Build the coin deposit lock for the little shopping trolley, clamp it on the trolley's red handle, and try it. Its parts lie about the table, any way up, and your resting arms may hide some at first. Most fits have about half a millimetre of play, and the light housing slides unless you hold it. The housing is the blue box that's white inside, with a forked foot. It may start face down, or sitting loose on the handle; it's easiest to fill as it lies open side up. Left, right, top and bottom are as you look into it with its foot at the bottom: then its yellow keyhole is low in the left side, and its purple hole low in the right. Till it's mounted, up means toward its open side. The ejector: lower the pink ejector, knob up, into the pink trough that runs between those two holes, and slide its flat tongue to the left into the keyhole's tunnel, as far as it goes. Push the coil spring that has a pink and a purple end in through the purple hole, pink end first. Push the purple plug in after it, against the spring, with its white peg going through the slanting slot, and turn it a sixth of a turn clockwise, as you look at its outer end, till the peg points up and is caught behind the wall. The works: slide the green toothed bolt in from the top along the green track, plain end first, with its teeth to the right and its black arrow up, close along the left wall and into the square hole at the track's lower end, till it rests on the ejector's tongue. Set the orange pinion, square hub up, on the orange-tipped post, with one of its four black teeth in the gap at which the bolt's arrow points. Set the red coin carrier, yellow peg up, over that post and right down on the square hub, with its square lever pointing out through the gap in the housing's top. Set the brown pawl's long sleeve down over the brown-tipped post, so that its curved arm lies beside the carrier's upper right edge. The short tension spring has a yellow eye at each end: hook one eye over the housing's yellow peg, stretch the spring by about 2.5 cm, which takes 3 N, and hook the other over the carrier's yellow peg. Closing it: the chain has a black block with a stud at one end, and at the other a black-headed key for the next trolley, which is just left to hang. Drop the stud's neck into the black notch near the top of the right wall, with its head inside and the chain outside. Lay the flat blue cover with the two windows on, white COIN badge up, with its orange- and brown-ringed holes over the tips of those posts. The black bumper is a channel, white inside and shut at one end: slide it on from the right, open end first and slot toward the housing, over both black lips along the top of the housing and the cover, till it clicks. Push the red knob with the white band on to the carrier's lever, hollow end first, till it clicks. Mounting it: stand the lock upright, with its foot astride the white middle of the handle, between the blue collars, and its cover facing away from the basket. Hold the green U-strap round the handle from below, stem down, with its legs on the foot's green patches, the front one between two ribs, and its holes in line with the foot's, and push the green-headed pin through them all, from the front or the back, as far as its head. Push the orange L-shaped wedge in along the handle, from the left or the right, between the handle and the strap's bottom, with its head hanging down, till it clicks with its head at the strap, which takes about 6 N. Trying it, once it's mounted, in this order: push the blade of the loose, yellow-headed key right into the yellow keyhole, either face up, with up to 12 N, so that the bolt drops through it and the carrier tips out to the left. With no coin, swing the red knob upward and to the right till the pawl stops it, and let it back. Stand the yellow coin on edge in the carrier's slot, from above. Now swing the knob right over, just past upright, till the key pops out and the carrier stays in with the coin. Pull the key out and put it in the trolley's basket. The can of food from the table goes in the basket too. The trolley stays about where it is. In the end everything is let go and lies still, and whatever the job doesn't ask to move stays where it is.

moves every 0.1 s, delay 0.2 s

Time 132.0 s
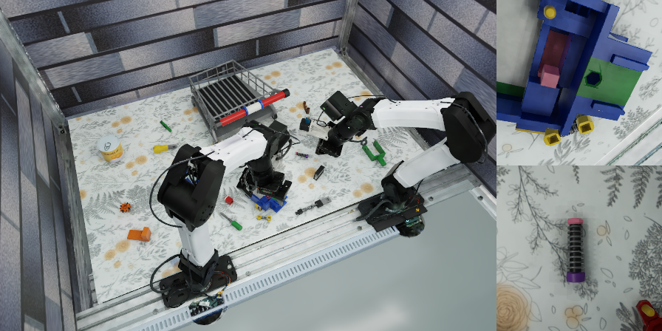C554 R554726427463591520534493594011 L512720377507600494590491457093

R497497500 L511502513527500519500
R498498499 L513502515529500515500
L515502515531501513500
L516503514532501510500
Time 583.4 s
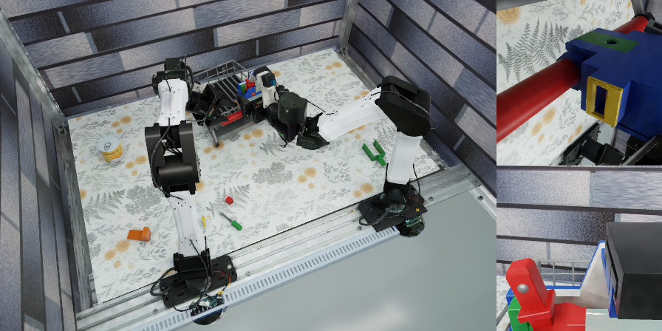C554 R501679447445501583583501555093 L486688433575559530551420531049

R494512464492492493500
R487523463489490489500
R487526468489491488500
R489524468488492487500
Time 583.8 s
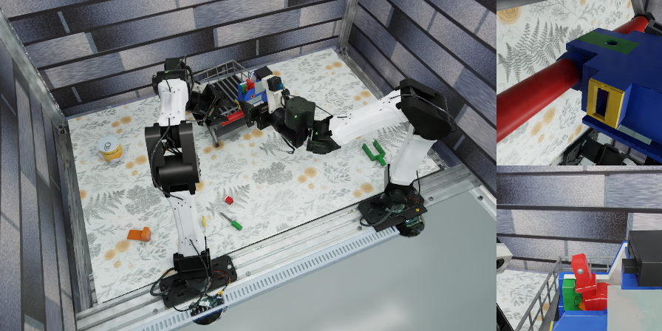C554 R500678435438506578578504562093 L486688433575559530551420531049

R491523467488492487500
R493522467488493488500
R494524465488493487500
R496527465487493486500
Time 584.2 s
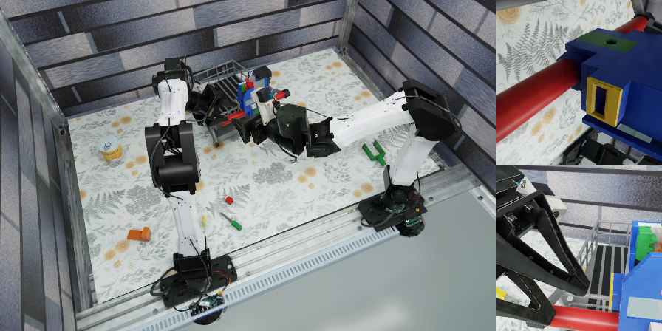C554 R494682424430520568571506571093 L486688433575559530551420531049

R497526466488494486500
R499529465488495485500
R500533463488495483500
R501536464489496482500
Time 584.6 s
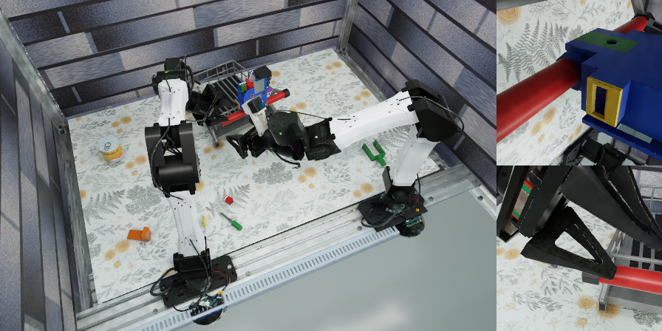C554 R491686412426534558564510576093 L486688433575559530551420531049

R503540464490496480500
R506542463490497479500
R508541464491497480500
R510539464491498480500
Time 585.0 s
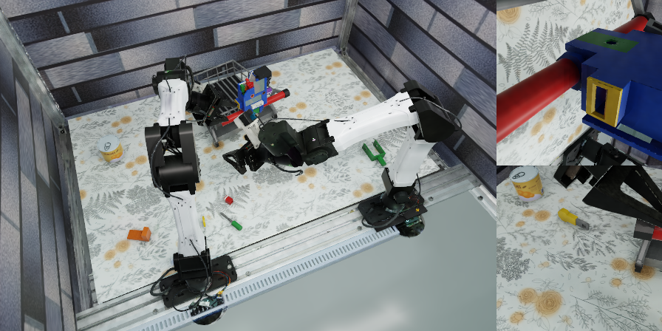C554 R488692399426549547559512580093 L486688433575559530551420531049

R513539464492499479500
R514538465492499478500
R516539465493500478500
R519540466494501477500
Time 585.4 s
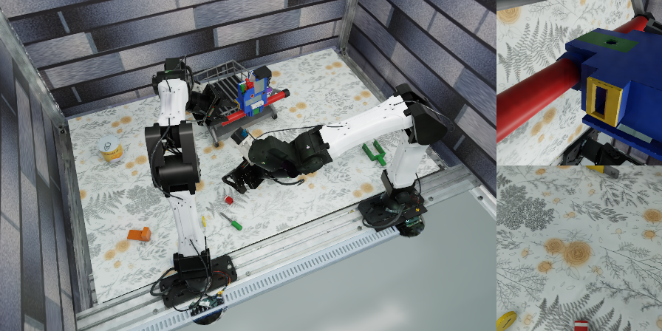C554 R488699385432563536556514582093 L486688433575559530551420531049

R521540466495501477500
R524540467497501476500
R525539470498502476500
R526537475499503477500
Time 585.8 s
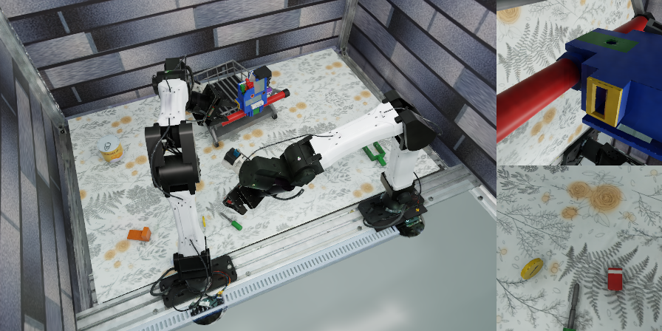C554 R490706372442577527556513582093 L486688433575559530551420531049

R524532482501503480500
R521531492503503484500
R517530500504502487500
R513529504505502489500
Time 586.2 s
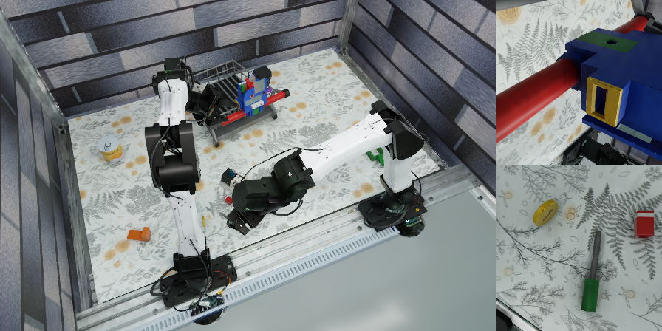C554 R493713362454586523558510581093 L486688433575559530551420531049

R511527505505502490500
R510524505505501491500
R509521505505501492500
R509519505505501493500
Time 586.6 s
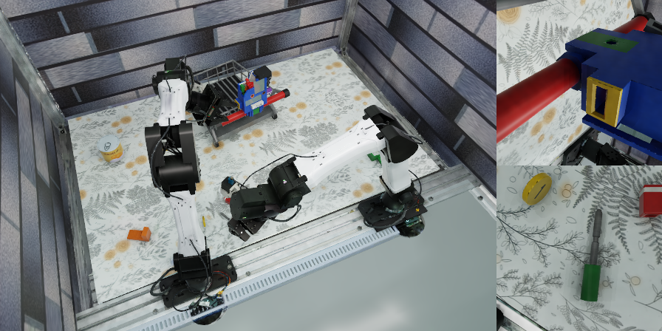C554 R494719361458588523559507580093 L486688433575559530551420531049

R508519505505501493500
R507519505506500493500
R507517506506500494500
R507513506506500495500
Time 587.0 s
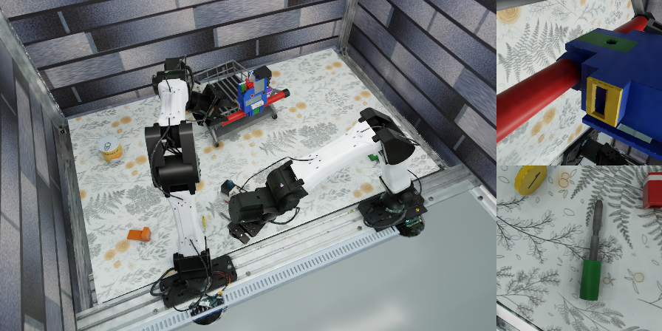C554 R494722361461589522560506580093 L486688433575559530551420531049

R507510506505500495500
R507510506506500495500
R508510506506500495500
R508510507506500495500
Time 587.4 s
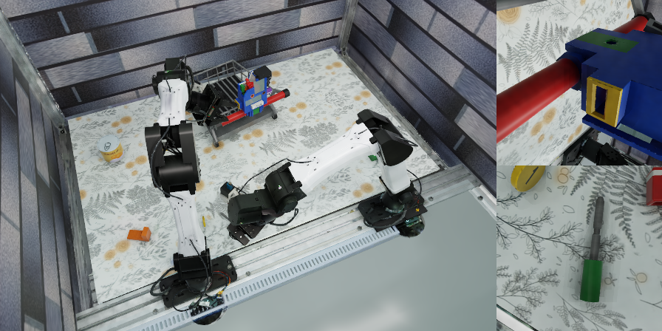C554 R494723361461589522560506580093 L486688433575559530551420531049

R508509507506500495500
R507506506505500496500
R505503505504501498500
R502500504
R501499503
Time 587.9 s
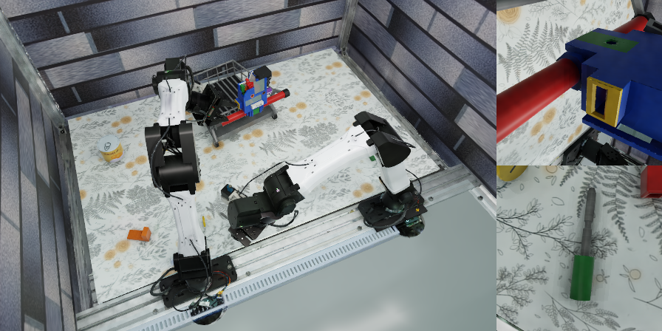C554 R495725362465590525560501580093 L486688433575559530551420531049

hold
hold
hold
hold
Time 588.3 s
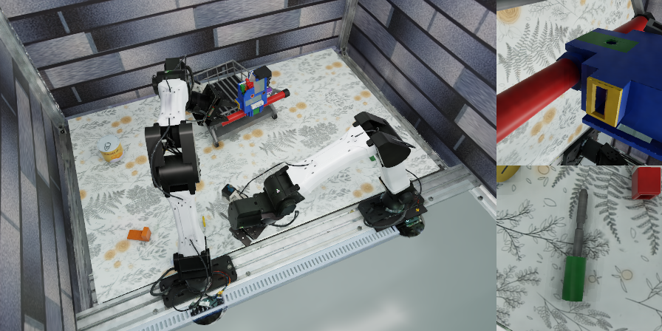C554 R496725363465590527560499580093 L486688433575559530551420531049

R498500500498501498460 L492496497
R498500500497502496460 L485493494
R497499500496503495460 L482491492
R499501499495503495479 L482489493
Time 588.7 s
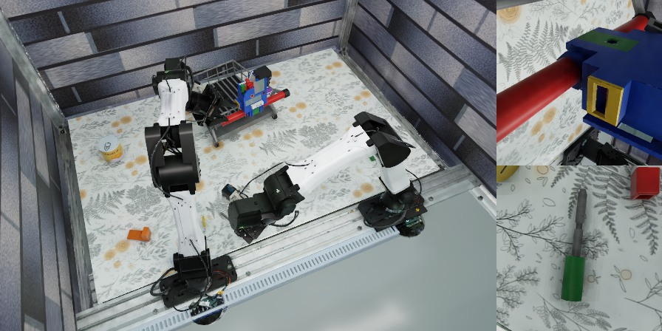C554 R495725362466590527560499580054 L485688432575559529551420532049

R501503500494503495488 L486490493
R502504501494503495500 L491492493
R501503501495502495500 L492493494
R500503500495502496500 L493495495
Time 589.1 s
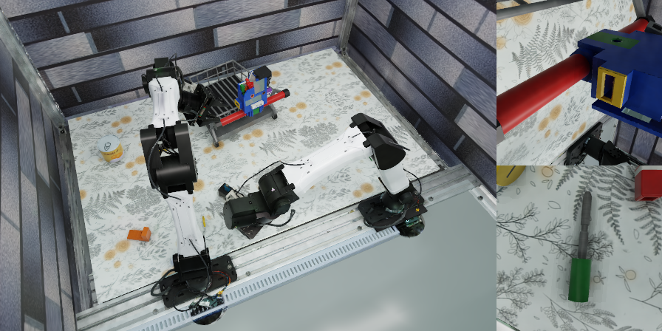C554 R495724362469591526562499579034 L480685431574560531552420532049

R500502499495502497500 L494495496
R499502500492505493500 L496496498
R497501501489507489500 L498498499
R498501501490506490500
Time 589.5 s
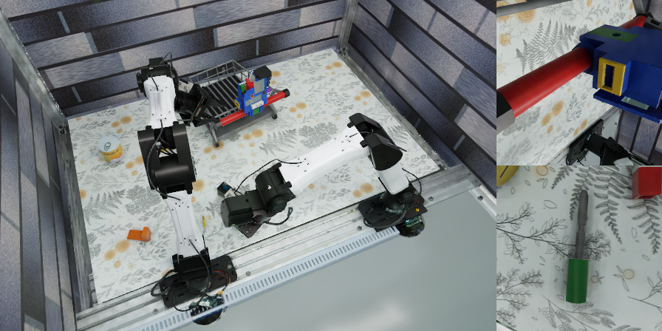C554 R494724362472593525563498578034 L478684429574560530552421531049

R505504501492504492500
R511505499495502493500
R508505497496501495500 L499498501
R505504497496501497500
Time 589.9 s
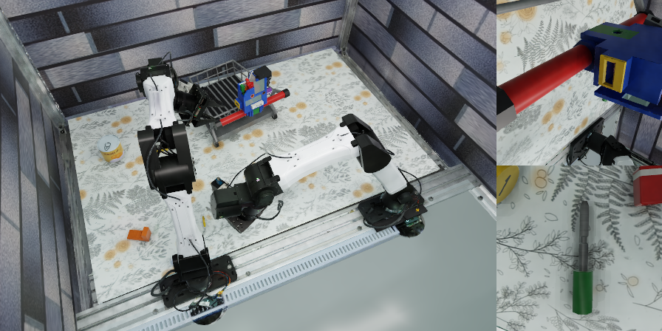C554 R492723364479595521567499574034 L478684429574560530552420531049

R503503497496501498500
R502503498497501499500
R501502498
hold
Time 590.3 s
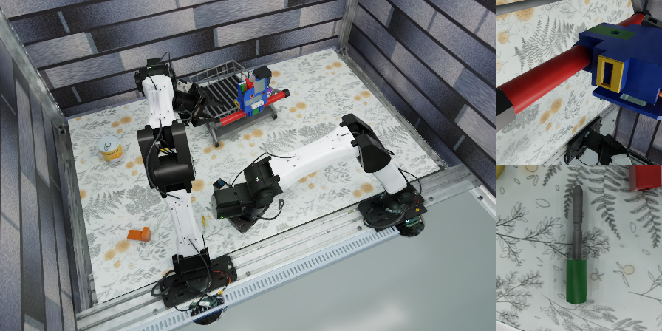C554 R493724363480596518567500574034 L477683429575559529551420531049

hold
hold
hold
hold
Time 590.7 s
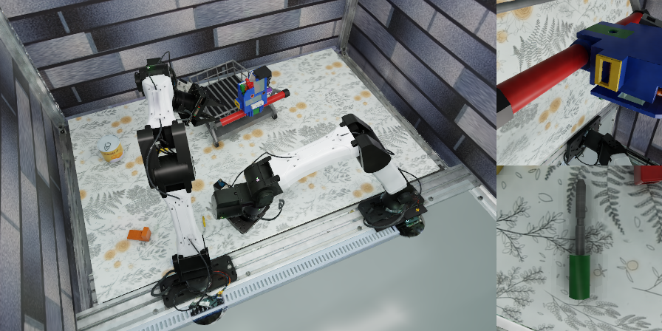C554 R494724362481597517568500574034 L477683429575559529551420531049

hold
R495509502496499501500
R491516502493499502500
R491517502493499503500
R491517502495498502500
R492515499496498502500
R493514499497498502500
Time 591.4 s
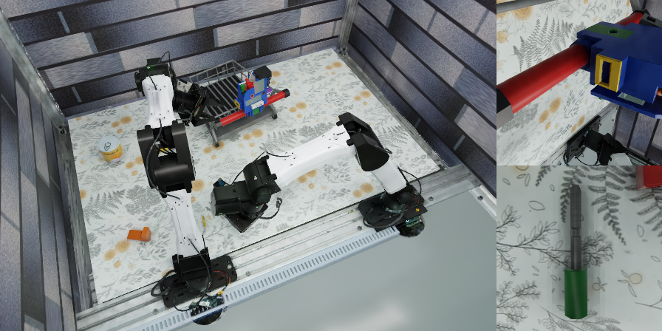C554 R492729364481597513569504572034 L477683429575559529551420531049

R495513501497498502500
R496511502499498501500
R497510501
R497510500
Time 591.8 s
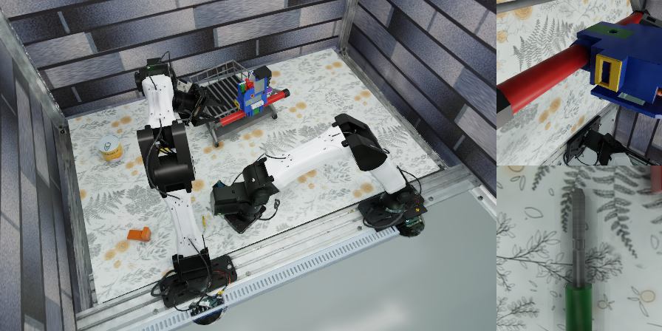C554 R491733365480598510569506572034 L477683429575559529551420531049

R499510500500498500500
R499510501
R499507501
R499504501
